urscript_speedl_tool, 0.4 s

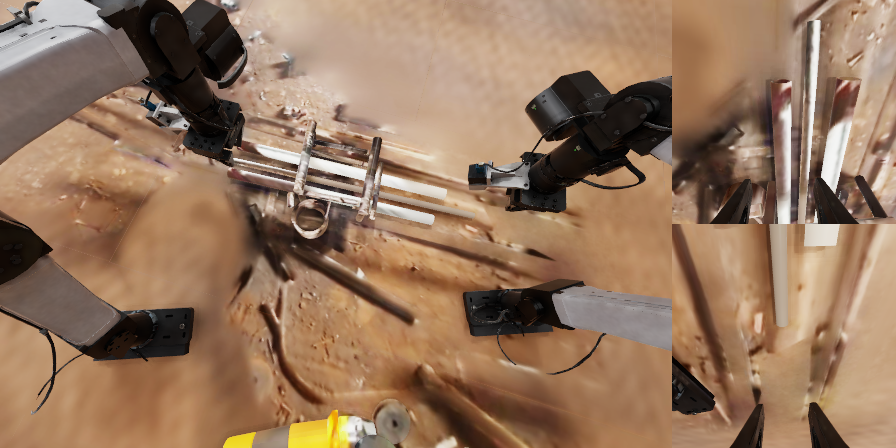R 377 433 161, 16 99 -6, 25 1 97, 34. L -199 430 256, -1 100 -2, 24 2 97, 46. Camera 554, 3 97 24, 100 -3 0

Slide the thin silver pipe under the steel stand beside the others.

speedl(in_tool([-0.001, 0.000, 0.000, 0.00, 0.00, 0.00]), a=5) # right
rq_move(162) # right
speedl(in_tool([0.000, 0.000, 0.000, 0.00, 0.00, 0.00]), a=5) # left
rq_move(132) # left
